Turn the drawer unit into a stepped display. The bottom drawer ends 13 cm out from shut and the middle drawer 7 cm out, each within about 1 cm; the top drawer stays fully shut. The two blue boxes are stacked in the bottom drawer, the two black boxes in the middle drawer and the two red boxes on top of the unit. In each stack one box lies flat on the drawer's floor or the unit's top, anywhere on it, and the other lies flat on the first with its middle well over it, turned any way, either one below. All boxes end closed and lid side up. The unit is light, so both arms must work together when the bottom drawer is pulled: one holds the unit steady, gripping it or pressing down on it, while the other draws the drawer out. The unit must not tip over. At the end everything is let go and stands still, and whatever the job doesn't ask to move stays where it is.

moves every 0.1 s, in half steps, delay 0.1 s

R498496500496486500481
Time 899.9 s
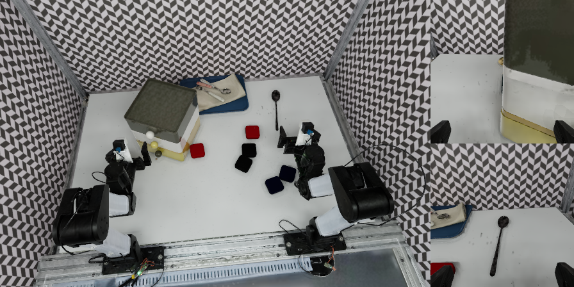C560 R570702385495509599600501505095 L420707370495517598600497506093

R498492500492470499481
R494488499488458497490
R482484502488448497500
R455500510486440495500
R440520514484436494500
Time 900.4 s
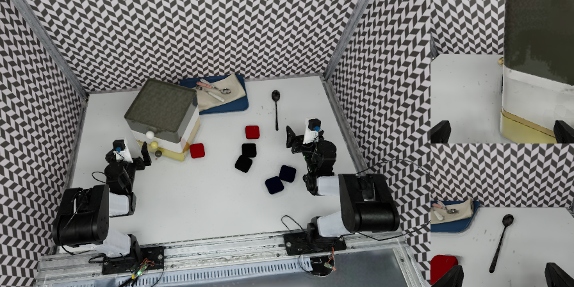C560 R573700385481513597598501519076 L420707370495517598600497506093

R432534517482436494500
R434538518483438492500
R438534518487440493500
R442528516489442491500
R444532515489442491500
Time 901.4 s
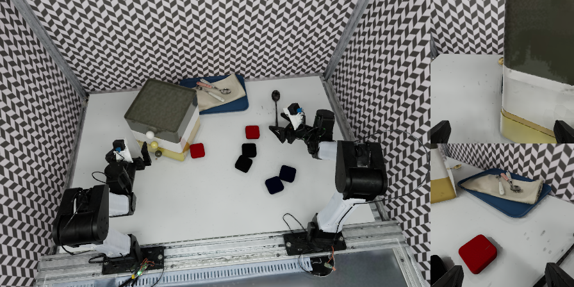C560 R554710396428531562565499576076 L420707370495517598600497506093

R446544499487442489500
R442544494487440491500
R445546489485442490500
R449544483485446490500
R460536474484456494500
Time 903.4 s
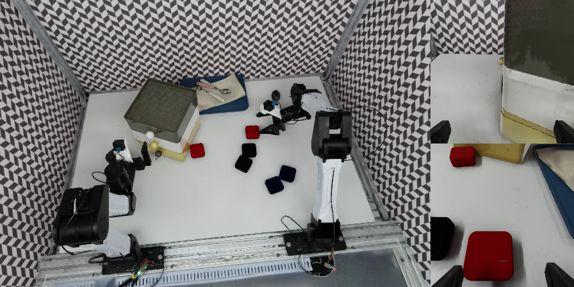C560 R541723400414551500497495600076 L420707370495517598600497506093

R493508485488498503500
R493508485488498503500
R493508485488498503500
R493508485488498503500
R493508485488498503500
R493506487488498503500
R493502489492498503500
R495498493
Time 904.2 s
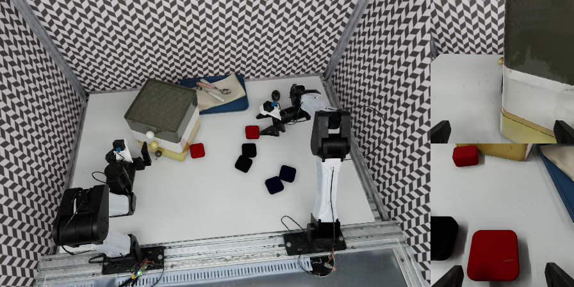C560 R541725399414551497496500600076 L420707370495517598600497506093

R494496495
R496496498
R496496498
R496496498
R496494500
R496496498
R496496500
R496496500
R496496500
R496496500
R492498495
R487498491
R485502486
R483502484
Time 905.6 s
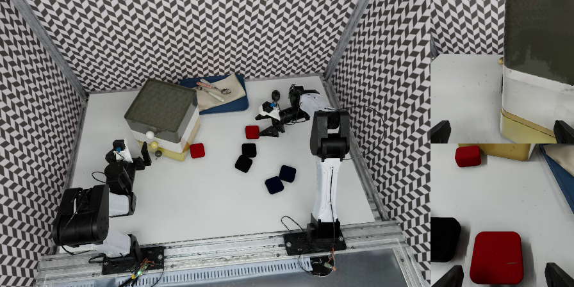C560 R540726398414551496495500600076 L420707370495517598600497506093

R487494489
R488490497
R490488503506504503500
R489488505506504503500
R489488505506504503500
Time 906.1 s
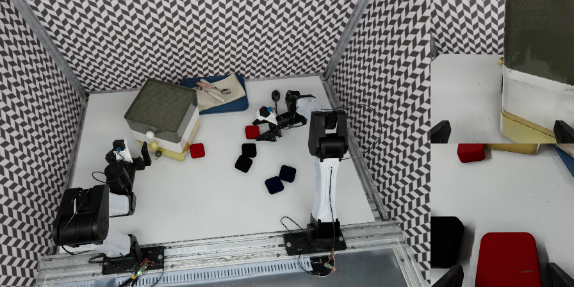C560 R538730395414551494495503600076 L420707370495517598600497506093

R489486505506502503500
R489488505506502503500
R490490503506502503500
R488496503
R488498501
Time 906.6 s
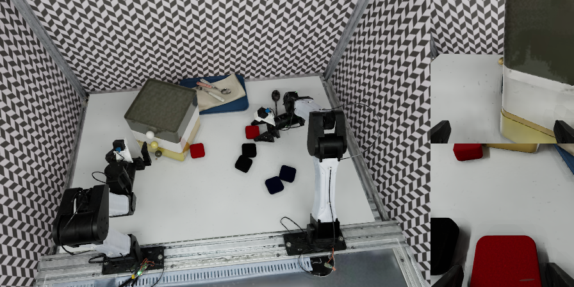C560 R536732395414551495495502600076 L420707370495517598600497506093

R490496503
R492500499
R496502498
R496506496
R500500500500500500500
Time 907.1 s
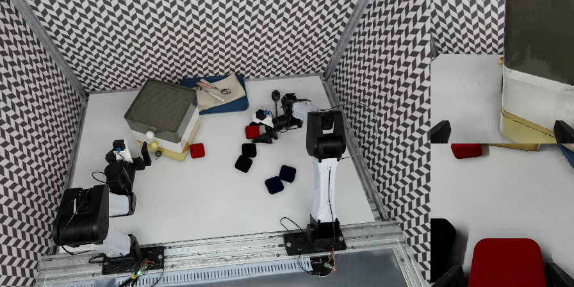C560 R534733395414550496495500600076 L420707370495517598600497506093

R500500500
hold
hold
hold
hold
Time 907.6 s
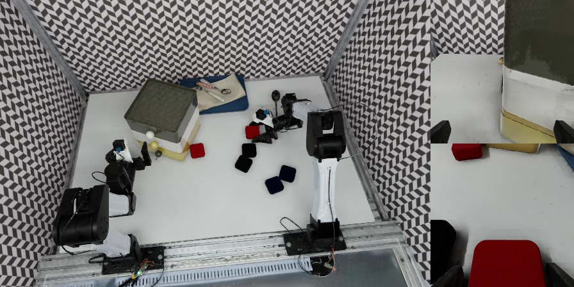C560 R534733395413550496495501600076 L420707370495517598600497506093

R500502500500500500460 L500500500500500500460
R502502500500500500460 L500500500500500500460
R502502500500500500460 L500500500500500500471
R502502500500500500460 L500500500500500500492
R502502500500500500460 L500500500500500500495
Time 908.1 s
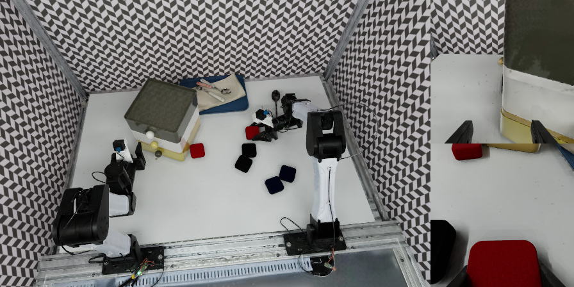C560 R534733395413550495495501600057 L420707370495517598600497506050

R502502500500500500460
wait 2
R500482500 L496496496498504500500
R502464500 L493494491498506500500
R490440495502502500490 L491490487496510502500
R479418492502504500490 L490490483496512502500
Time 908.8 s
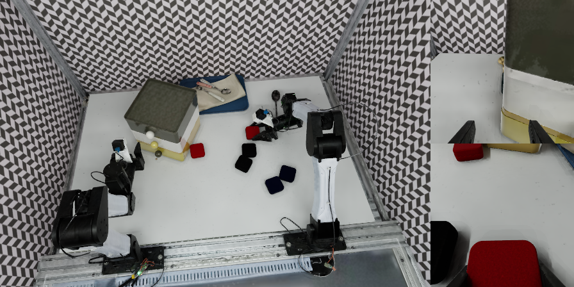C560 R534733395413550495495502600057 L419706370496518598600497505048

R461400484504508500490 L494496481494516501500
R448388479506510501490 L500502482492518501500
R446394479506512501490 L502506482490518501500
R447400485506514501490 L510508483492518501500
R451408487506516501490 L514510485492518501500
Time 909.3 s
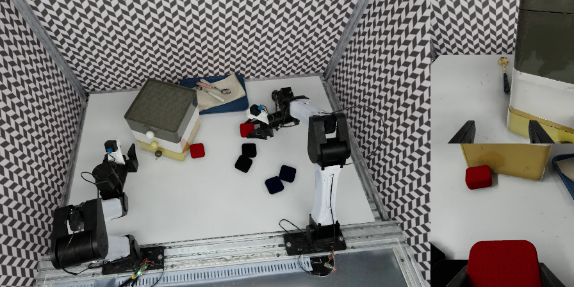C560 R526719390414550496497503600057 L416704367501519598600497499048

R449408487506518501490 L515512485492518501500
R462424494506514503490 L513510487494514501500
R458420496508514503490 L515510489496512502500
R456418496508516503490 L519514490496512502500
R449410489506518503490 L521518488496512502500
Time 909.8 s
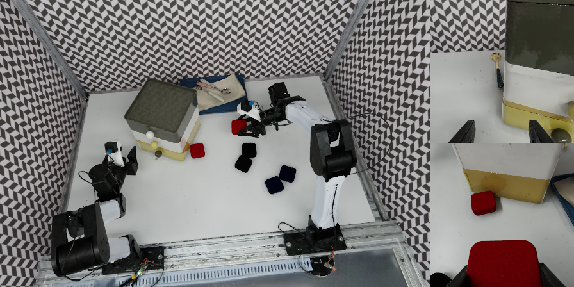C560 R517708386414551501504504600057 L418705365508522597600497492048

R457416492508514503490 L517518488496510502500
R456412498510516503490 L521520488496510502500
R456416502508520503490 L523520490496512504500
R444408500510522503490 L525522488496514504500
R454412501512518505490 L523518492496512502500
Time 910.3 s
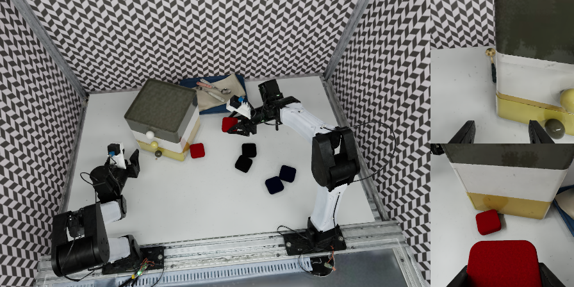C560 R508699383416553506511506599057 L420707364512524596599498488048

R453404507513520507490 L525520490496514502500
R450398515515522508490 L529520489496514502500
R438388518515524508490 L531524487496516504500
R448396513517520508490 L527520489498512502500
R448394515517522510490 L527518489498512502500
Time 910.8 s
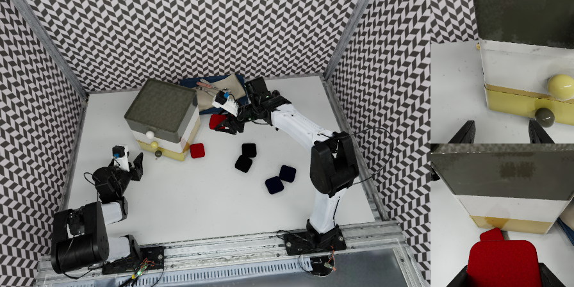C560 R496691381418555512518506598057 L424711362517528595598498483048

R448396517515526510490 L529518489498514504500
R436388518515528510490 L533520487498516504500
R448400515515524510490 L527516491500512504500
R448414515511526507490 L527518489500512502500
R448430517508530505490 L527516489500512502500
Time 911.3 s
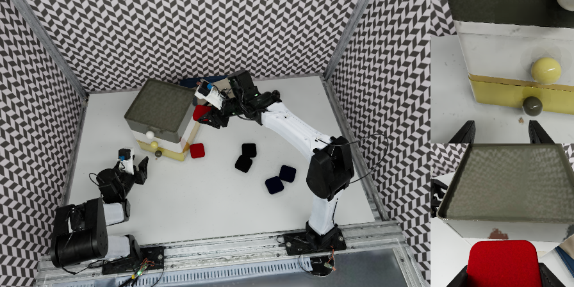C560 R484678381419554522527502596057 L428714361523531593597498477048

R434426518508534505490 L531516489500512502500
R446438513505528507490 L527512491502512502500
R448442515505530507490 L525512492502510502500
R448444521503534506490 L521512492502510504500
R434434522505538507490 L525512490502510504500
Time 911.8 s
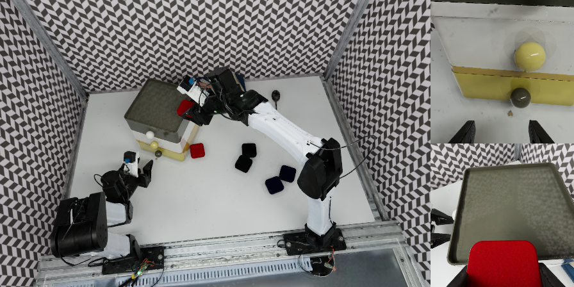C560 R472670381423555533539500592057 L432718359527532591596498472048

R446442515507532507490 L521508492502508502500
R449464511505532507490 L519512496502508502500
R456484516505534507490 L514514499502506502500
R454488522505534509490 L514514499502506502500
R458486516507530509490 L512508501504504502500
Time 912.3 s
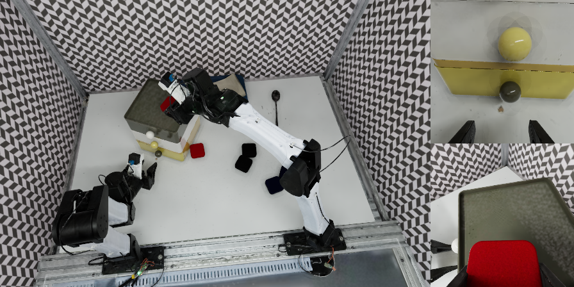C560 R460668381430556544552499585057 L435721359530534589595497469048

R476482518507522511490 L510502503506504503500
R494478522509518513490 L506504503
R502476522511514515490 L504504504
R500480520511512515490 L504502504
R498470518513510515490 L504498504
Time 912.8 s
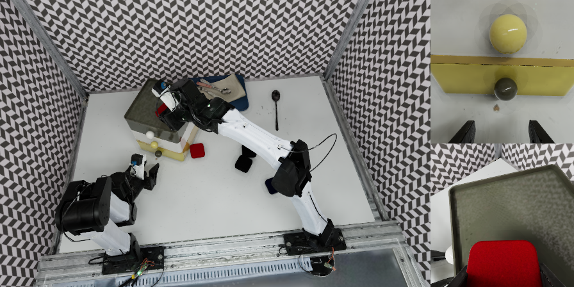C560 R456676381435560547558499581057 L437724359532534589594498467048

R496448518514508519490 L504498504
R494442516516508522490 L501500506
R497448514514508521490 L501502506
R499444514514508521490 L499500506
R499438512514506519490 L499496506
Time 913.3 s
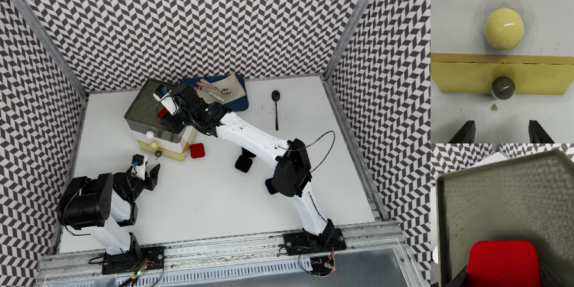C560 R456681381436560548559498581057 L437724359533534588594498466048

R501438510512506517490 L499494506
R501438508512506517490 L499496506
R501438508512506517490 L500496504
R501436508512506517490 L500496504
R503438508513506515490 L500496504
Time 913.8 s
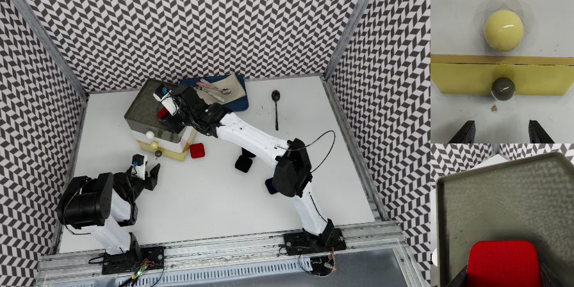C560 R455681382435559549559499581057 L437724359533533589594498466048

R503438508513506515490 L500496504
R503438508513506515490 L500496504
R503438508513506515490 L500496504
R503438508513506515490 L500498504
R503438508513506515490 L500496504
R501438508511506515490 L500498504
R499442506511504515490 L502498504
R498456504507502513490 L502498504
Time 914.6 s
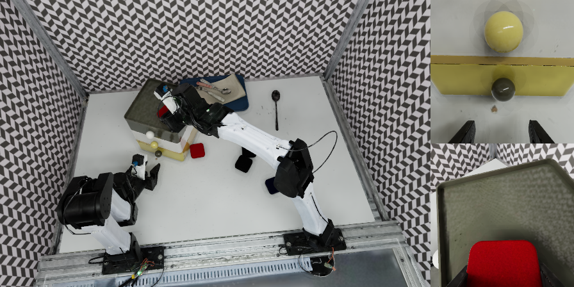C560 R456678382435556551561498579057 L437724359533533589594498466048

R496472504505502509490
R496484504503500506490 L498498504
R498486502 L498498504
R496486502 L498498504
R498488502
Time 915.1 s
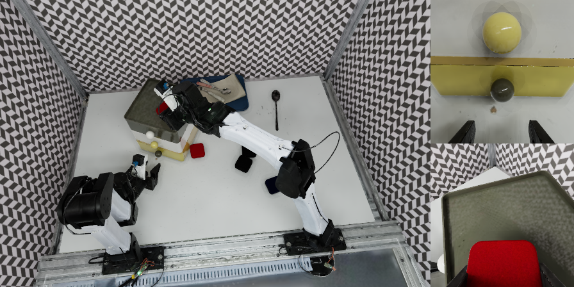C560 R456675383434554553561498579057 L438724359533533589594498466048

R496486502
R496486502
R498486502
R498486502
R496486502
R498484502
R498484502
R496490502
R496496502
R496502502
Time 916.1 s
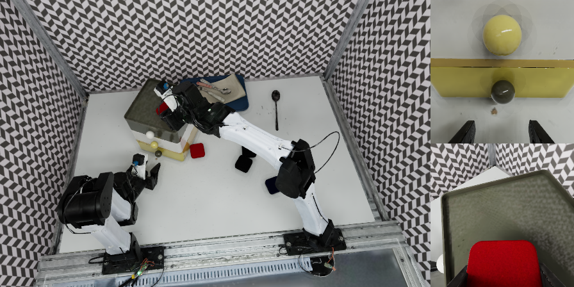C560 R456675383434554553561498579057 L438724360533532589594499466048

R496502502
R496498504503500506490
R494492503503500506490
R494492503503500508490
R494494503503500508490
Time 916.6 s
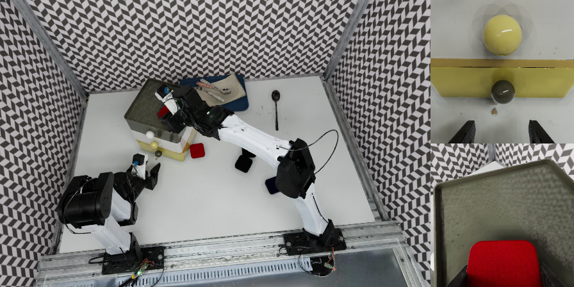C560 R456680383435555552561498579057 L438724360533532589594499466048

R494500503503500506490
R494500503503500506490
R494502503503500506490
R496508502
R496508502
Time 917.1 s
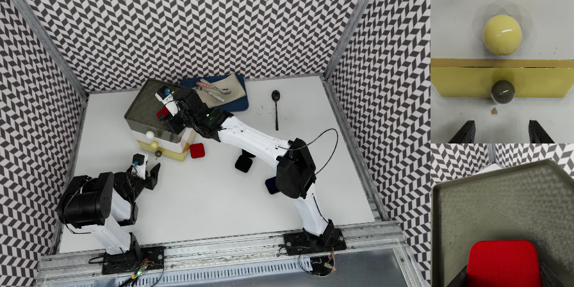C560 R455681383434553553562498579057 L438724360533532589594499466048

R496514502
R496520502
R496524502
R498530500
R498536500
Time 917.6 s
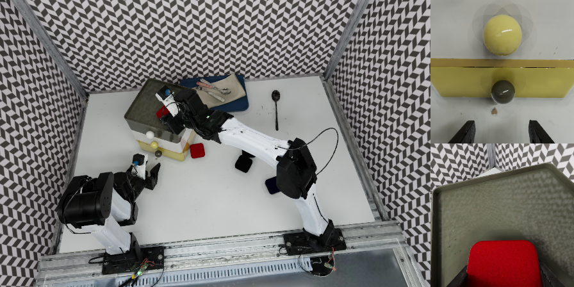C560 R454681384432550554562498579057 L438724360533532589594499466048

R500500500500500500490
hold
hold
hold
R500502500500500500514
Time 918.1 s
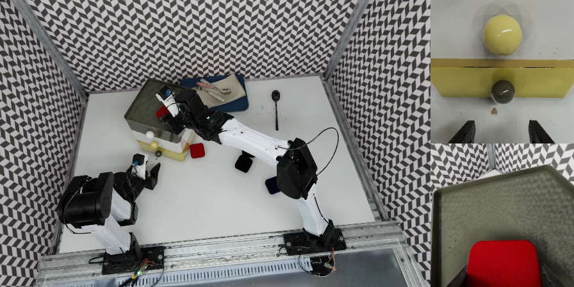C560 R454681384432549555562499579057 L438724360533532589594499466048

R500504500500500500512
R500504500500500500510
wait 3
R500512500496500496500
R500516500493500489500
R500518500489500485500
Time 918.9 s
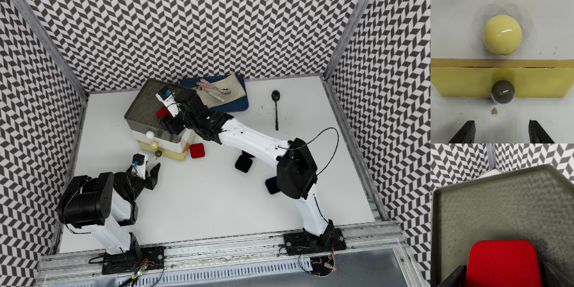C560 R455681384432549554562499579068 L438724360533532589594499466048

R500520500488500483500
R498536502484500480500
R498556500482500476500
R498560500484500478500
R500558498488500483500
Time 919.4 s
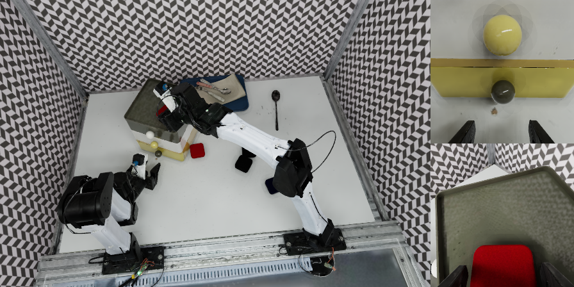C560 R455678384435555552562498579068 L438724360533532589594499466048

R502550498491500489500
R498540502495500493500
R496540504494500495500
R496542504494500495500
R496544504494500495500
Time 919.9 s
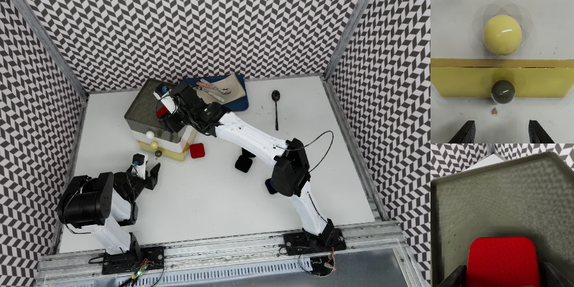C560 R455681383438560551562498579068 L438724360533532589594499466048

R494544503496500496500
R494544503
R496546502496500496500
R498548500495498493500
R500548500493498491500
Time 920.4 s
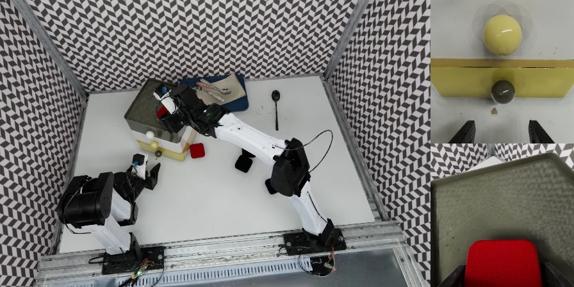C560 R454682384436558551562499578068 L438724360533532589594499466048

R502550496493498489500
R502552496493498489500
R502554496493500489500
R504556496493500489500
R504558496491500489500
R505558494491498487500
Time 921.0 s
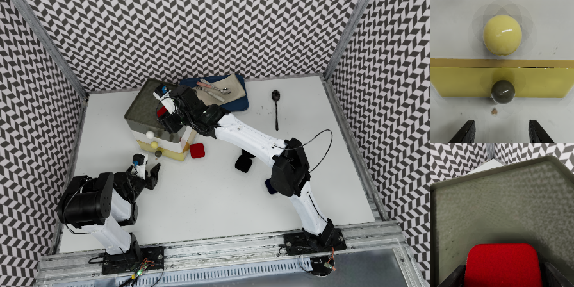C560 R454682384436556552562499578068 L438724360533532589594499466048

R507560495491498487500
R507560495491498487500
R507560495491498487500 L505506513
R507560493489498485500 L510512525
R509560493489498485500 L513514535
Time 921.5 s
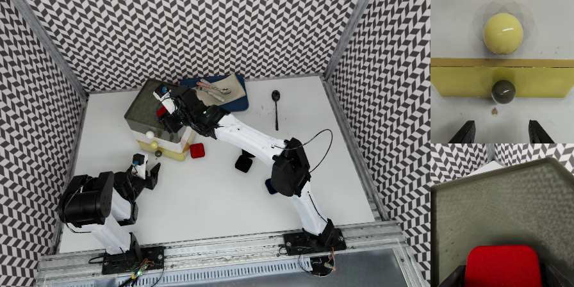C560 R454682385435555552562499578068 L438725361533533589594499466048

R509560493489498485500 L512506537
R509560493489498485500 L509498533
R509560493489498485500 L504494522
R509560493489498485500 L504498517
R509558493489498485500 L505500515
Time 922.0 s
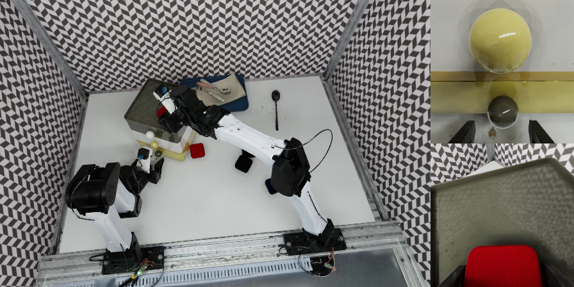C560 R454682385435555552562499578068 L440726367533533589594500465048

R509556493489498485500 L506500517
R509554495491500487500 L506498519
R507554495491500487500 L506502517
R509554495491500487500 L507506513
R509556493489500487500 L505510507494498497500
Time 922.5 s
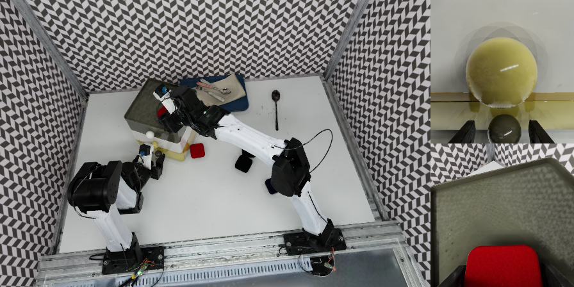C560 R454682385435555552562499578068 L441725371533530589594501465048

R509556493489498487500 L502510500494498497500
R507556493489498485500 L500510498494498497500
R509556495489500485500 L500510498
R509554495491500485500 L500510498
R509554495491500487500 L502508498
R507554495491500487500 L500508498
R507554495491498487500 L502508498
R507554493489498487500 L502508498
R509556493489498485500 L502508498
R509556495489500485500 L502508498
R509554495491500487500 L502508498
R509552495491500487500 L502508498
R507554495491500487500 L502506498
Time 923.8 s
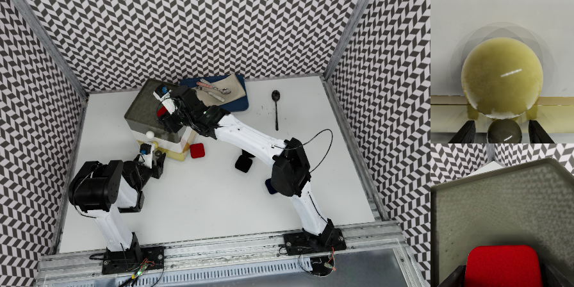C560 R454682385435555552562499578068 L441726371532531589594500466048

R507554495489500487500 L500506498
R507554493489498485500 L500504498
R507554493489498487500 L500504498
R507554495491500487500
R507554495491500487500 L500504498
R509554495491500487500 L500504498
R509556495489500485500
R509556493489498485500
R507554493489498485500
R507554495489498487500
R507552495491500487500
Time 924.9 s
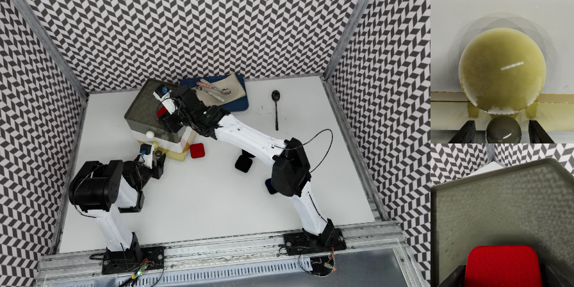C560 R454682385435555552562499578068 L441726371532532589594499466048

R509554495491500487500
R509554495491500487500 L500500500500500502494
R509554495489500485500 L500500500500500502494
R509554495489500485500 L500498500500500500489
R507554495489498487500 L502496502502500500489
R507554495489498487500 L502496502502500500489
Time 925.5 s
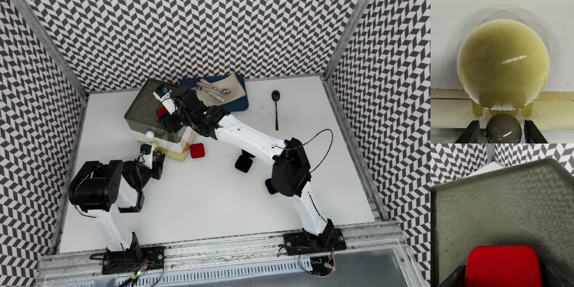C560 R454682385435555553562499578068 L441727371532533589594499467034

R507554495489500487500 L502496502502502500489
R509554495491500485500 L500496502502500500489
R509554495491500485500 L500496502502500500489
R507554495489500485500 L498496502502500500494
R507554495489498487500 L500496502502500500494
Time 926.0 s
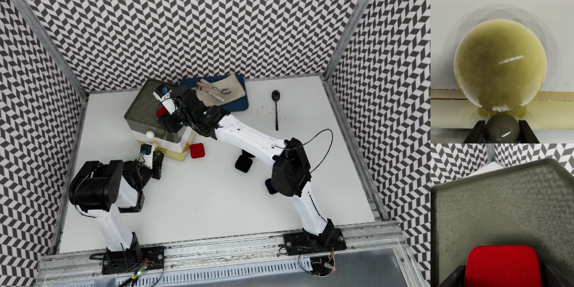C560 R454682385435555553562499578068 L442727371532533589594499466029

R507554495489498487500 L493496485498500502494
R507554495489500487500 L489496469491500505504
R509554495491500485500 L481498446485500507500
R509554495491500485500 L477498431481502508500
R507554495489500485500 L477500427479502508500
